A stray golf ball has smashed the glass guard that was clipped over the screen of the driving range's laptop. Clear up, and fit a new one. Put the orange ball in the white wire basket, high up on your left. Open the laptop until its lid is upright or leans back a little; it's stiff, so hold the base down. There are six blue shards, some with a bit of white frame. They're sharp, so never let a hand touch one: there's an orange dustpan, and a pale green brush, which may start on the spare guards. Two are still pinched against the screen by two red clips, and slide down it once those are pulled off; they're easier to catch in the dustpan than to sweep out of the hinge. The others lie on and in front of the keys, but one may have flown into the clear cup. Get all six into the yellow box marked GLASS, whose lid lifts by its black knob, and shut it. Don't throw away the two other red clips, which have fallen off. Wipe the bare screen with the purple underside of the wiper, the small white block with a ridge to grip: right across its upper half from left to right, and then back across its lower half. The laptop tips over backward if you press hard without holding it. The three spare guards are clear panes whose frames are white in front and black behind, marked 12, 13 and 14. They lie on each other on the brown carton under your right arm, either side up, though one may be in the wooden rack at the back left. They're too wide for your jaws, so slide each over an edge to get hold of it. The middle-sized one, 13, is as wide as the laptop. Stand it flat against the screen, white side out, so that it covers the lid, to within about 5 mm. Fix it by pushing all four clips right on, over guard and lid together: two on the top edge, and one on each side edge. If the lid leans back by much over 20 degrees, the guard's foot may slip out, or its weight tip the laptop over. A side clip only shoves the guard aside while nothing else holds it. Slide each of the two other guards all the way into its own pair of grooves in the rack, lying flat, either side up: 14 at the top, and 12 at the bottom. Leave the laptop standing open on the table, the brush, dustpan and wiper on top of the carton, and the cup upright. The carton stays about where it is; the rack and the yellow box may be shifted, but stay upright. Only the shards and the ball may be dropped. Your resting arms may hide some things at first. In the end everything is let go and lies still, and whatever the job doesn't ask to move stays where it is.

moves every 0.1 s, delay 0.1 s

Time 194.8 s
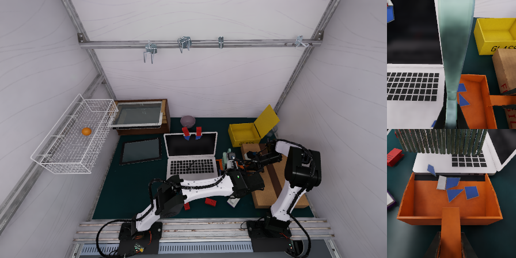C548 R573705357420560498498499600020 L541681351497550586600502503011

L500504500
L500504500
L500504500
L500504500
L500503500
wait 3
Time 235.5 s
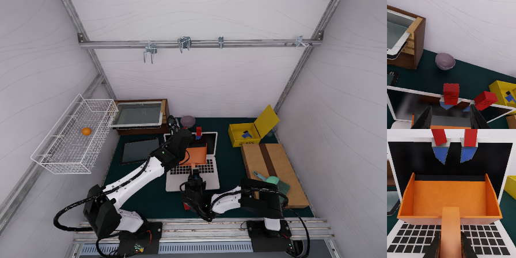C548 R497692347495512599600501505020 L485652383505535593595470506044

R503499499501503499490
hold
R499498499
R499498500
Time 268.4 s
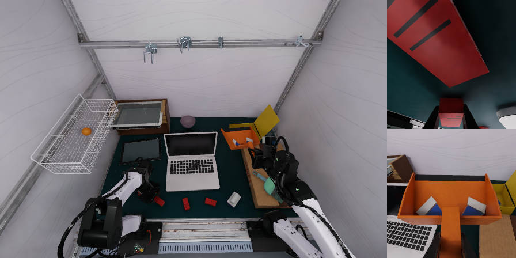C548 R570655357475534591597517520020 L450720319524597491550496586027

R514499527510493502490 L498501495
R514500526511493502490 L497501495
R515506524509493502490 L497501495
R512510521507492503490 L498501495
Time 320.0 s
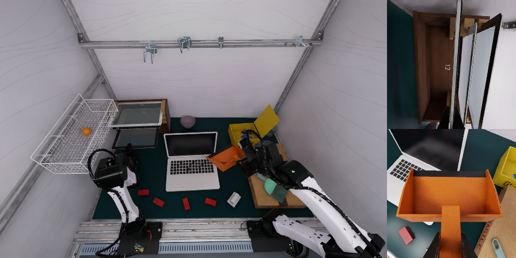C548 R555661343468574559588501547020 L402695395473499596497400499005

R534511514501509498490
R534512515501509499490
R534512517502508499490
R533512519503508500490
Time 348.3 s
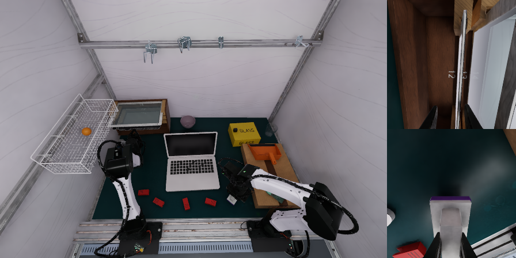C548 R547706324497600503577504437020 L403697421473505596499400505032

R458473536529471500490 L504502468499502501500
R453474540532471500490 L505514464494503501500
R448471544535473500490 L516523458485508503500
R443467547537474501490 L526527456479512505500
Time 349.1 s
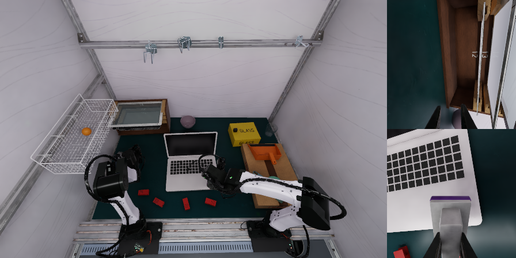C548 R518695339484584552598521495020 L413702392486531594511406532021

R428444553547491501490 L553533439468530508491
R427440553547495501490 L555536436468532507493
R428439552546500500490 L555532436470533505492
R431439550545505499490 L555527437471534504495
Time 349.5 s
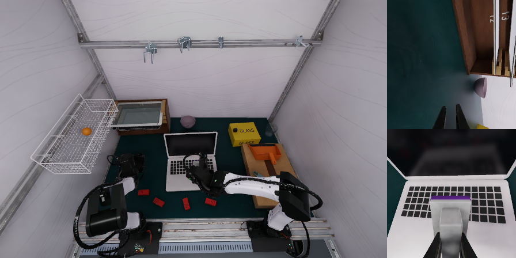C548 R497688351480560577598514515020 L426703375506550586530417547009

R433442547541510498490 L556525434473536502500
R436445543538513497490 L556524433474537501500
R441454542531514497490 L555519433477537499494
R447463540525514498490 L554513435480538498494
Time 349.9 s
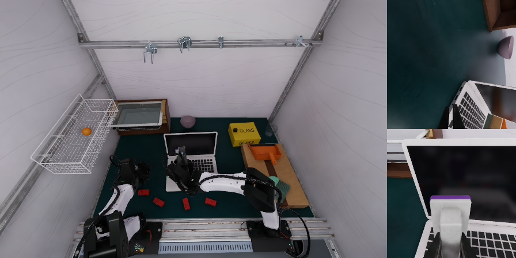C548 R473681365487532594599503513020 L440707357528567569548428550000

R463474533517511500490 L552510438483537496500
R477482527511507500490 L550509441485537494500
R491488523507506501490 L544509448487533494500
R494489523506505503490 L539509454489529493500
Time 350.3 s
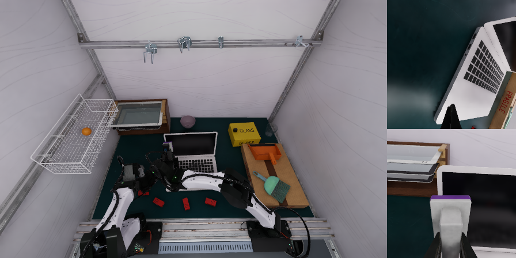C548 R461681372492523597600498509020 L453710341549574546563434541000

R498488519505505504490 L529505468493522494500
R501489514505504504490 L521503478496516495500
R501487508504503504490 L513502486496510496500
R500485505504503505490 L510503489496507497500
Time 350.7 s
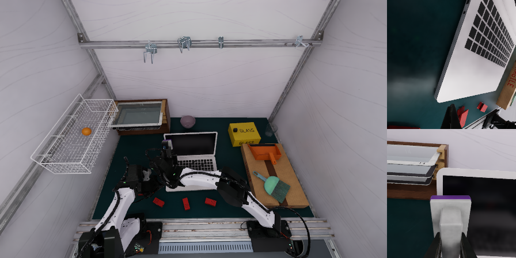C548 R461681376494521597600497507020 L458710335557574535567433532000

R500486504504503505490 L508503491496505497500
R500486504504503505490 L507502492496504497500
R500488504504503504490 L507502492496503497500
R499491503503502503490 L507502492496503497500
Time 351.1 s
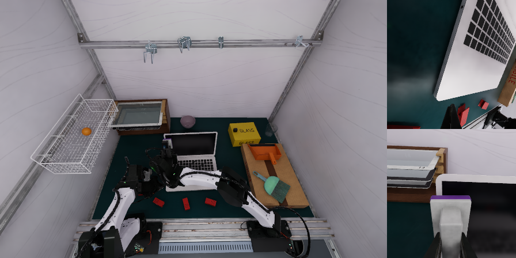C548 R461679377495519598600500505020 L459711334558574534568433531000

R500496502 L506502494496503497500
L504502496497502498500
L502500498
R500503500
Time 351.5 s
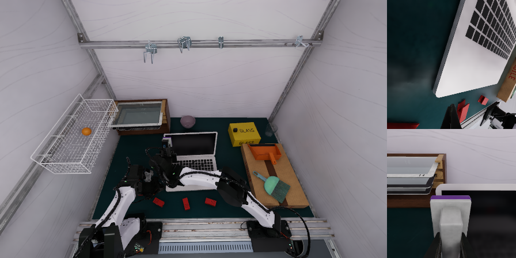C548 R461677377496517598600502504020 L460712332560574529567433532000

R500503500 L500498501
R500503500 L500498502
L500498502
L499498502
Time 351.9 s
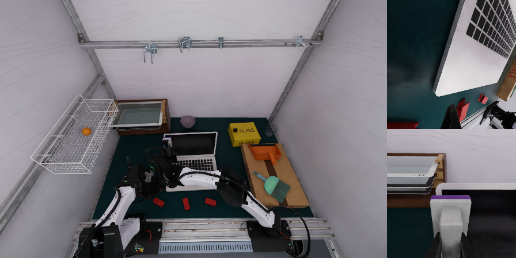C548 R461677377496517598600501504020 L460711332561574529567433532000

L499499502
L499499502
L499499502
L499499502
L499499502
L499499502
hold
L501505509503498501500
L502512517506496501500
L505518513503496501500
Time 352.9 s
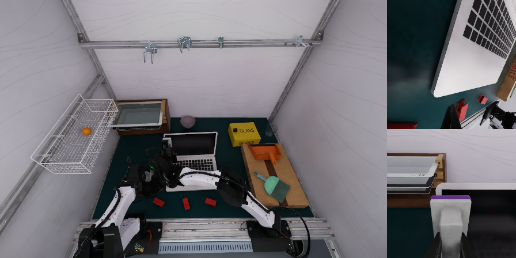C548 R461677377496517598600501504020 L461711334561573532567432529000

L506525505499497501500
L503521501498497501500
L499518500498497501500
L496517496497497502500
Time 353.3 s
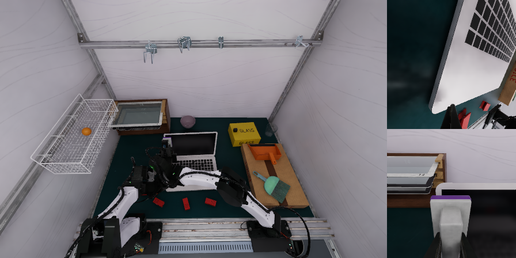C548 R461678377496517598600501504020 L463716335561573532567432530000

L495519491494497503500
L493520487492496505500
L492521485491496506500
L491521484491496506500
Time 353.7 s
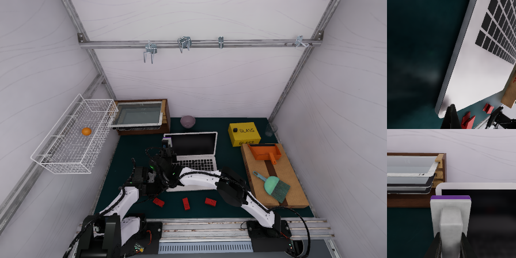C548 R461678377496517598600501504020 L462719335558575531568434533000

L492521482490496506500
L493519483490497505500
L492520481490497505500
L492522479489497506500
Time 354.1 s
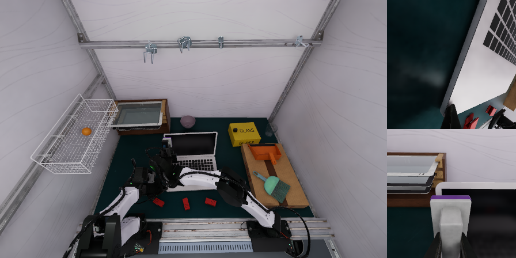C548 R461678377496517598600501504020 L461719334557576531568435534000

L491523477488497506500
L491525475487497507500
L491526474486498507500
L491526474487498507500
L491525475487498507500
L491524475488498507500
L491524475488498507500
L491524475488498507500
L491525475488498507500
L491525475487498507500
L491525475487498507500
L490527473486497508500
L489529471485497508500
L489531469484497509500
L489533467483496509500
L489535466482496509500
L488537464481496510500
L488539462480497510500
L488540459479497510500
L488541458479497511500
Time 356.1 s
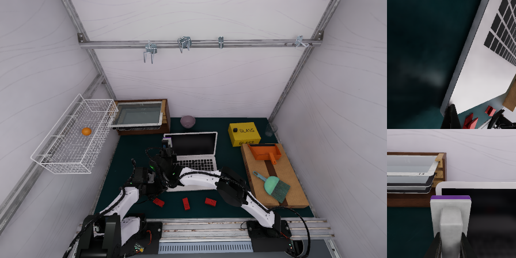C548 R461678377496517598600501504020 L461719334557576531568435535000

L488541458479497511500
L488541458479497511500
L488541458480498511500
L488541458480498511500
L488540458480498511500
L488540459480498511500
L488540459480498511500
L488540458480498511500
R499499503 L488541458480498511500
R498498506500499502490 L488541458480498511500
R498499509 L488540458480498511500
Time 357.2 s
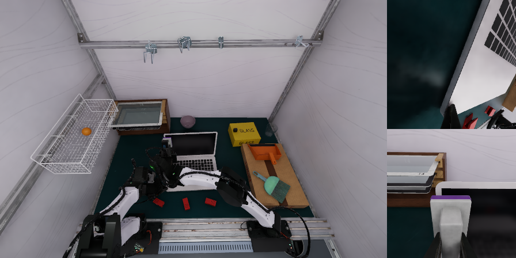C548 R461678378496517598600501504020 L461719334557576531567435535000

R497500511501500501490 L488540459480498511500
R497502511 L488540459480498511500
R496503510 L488541458480498511500
R505498506502499503490 L488541458480498511500
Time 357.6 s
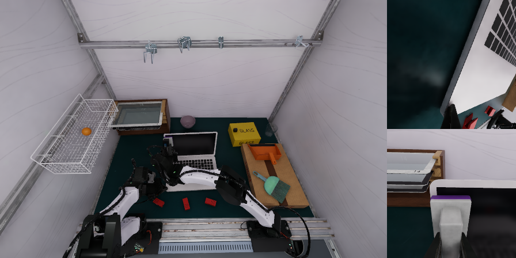C548 R462681380497518598600499503020 L461719334557576531567435535000

R514496506502499504490 L488541458480498511500
R523496506501499504490 L488540459480498511500
R530485507502500504490 L488540459480498511500
R531469508503500507490 L488540459480498511500
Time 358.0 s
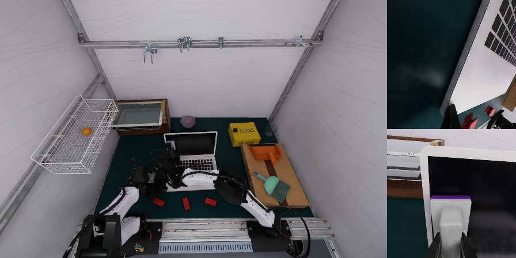C548 R467689379496521598600494505020 L461719334557576531567435535000

R532462508504501509490 L488541458480498511500
R531463508505501509490 L488541458480498511500
R531466507505501509490 L488541458480498511500
R530470506505500508490 L488540459480498511500
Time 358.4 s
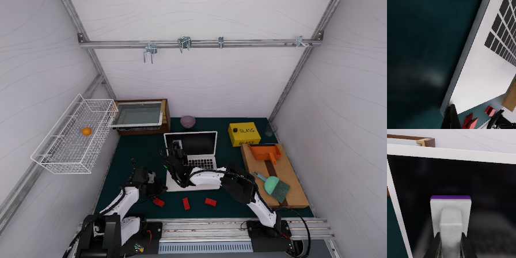C548 R477687381496521598600495505020 L462719334557576531567435536000

R529471506504500508490 L488540459480498511500
R528470505505500507490 L488540459480498511500
R528470505505500507490 L488541458480498511500
R529471505505500507490 L488541458480498511500
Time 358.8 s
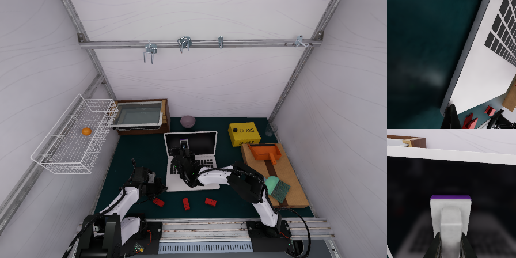C548 R487687381496521598600496505020 L462719334557576531567435536000

R529471505505500507490 L488541458480498511500
R528471505505500507490 L488540459480498511500
R528472505505500507490 L488540459480498511500
R528472505505500507490 L488540459480498511500
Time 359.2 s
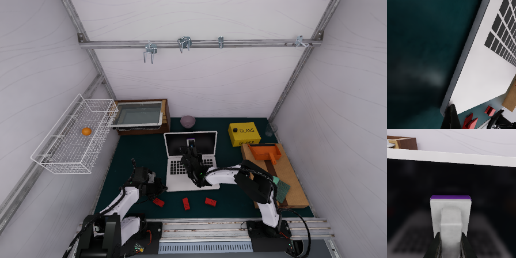C548 R496686382496521598600496505020 L462719334557576531567435536000

R529473505505500507490 L488541458480498511500
R528474505505499506490 L488541458480498511500
R528474505505499506490 L488541458480498511500
R527475505505499506490 L488540459480498511500
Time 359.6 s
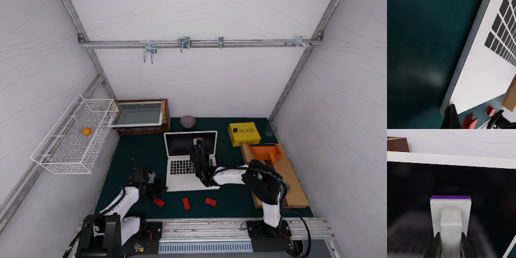C548 R506686383496521598600496505020 L462719334557576531567435536000

R528475505505500506490 L488540459480498511500
R528475505505500506490 L488540459480498511500
R528476505505500506490 L488541458480498511500
R528476505505499505490 L488541458480498511500
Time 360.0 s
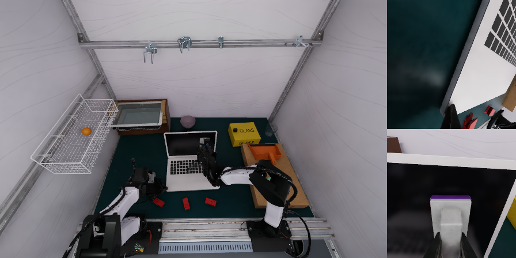C548 R515686383496522597600497505020 L462719334557576531567435536000

R528476505506499505490 L488541458480498511500
R528477505506499505490 L488540459480498511500
R528478505506499505490 L488540459480498511500
R531486504502502503490 L488540459480498511500
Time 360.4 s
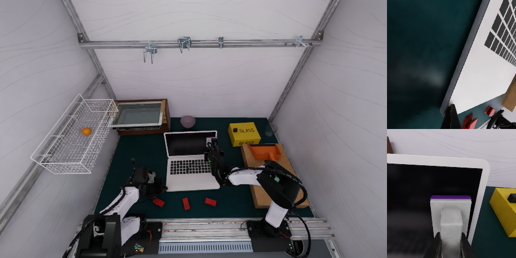C548 R524686384495522597600497506020 L462719334557576530567435536000

R535493503499504501490 L488545454478498512500
R527493502499504501490 L488543457479498511500
R515487494499503503490 L488540459480498511500
R504480487501502506490 L488539460481498510500
